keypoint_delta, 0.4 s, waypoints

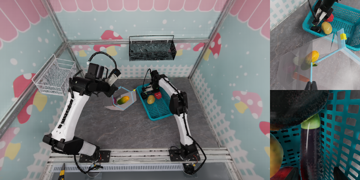R 165 818 661, -9 95 30, -25 -31 92, 50. L -114 518 433, 48 73 49, 68 4 -73, 1. Camera 876, 0 77 63, 100 0 0

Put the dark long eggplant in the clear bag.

R496530505500493507512514466 L500500500497500503503501497
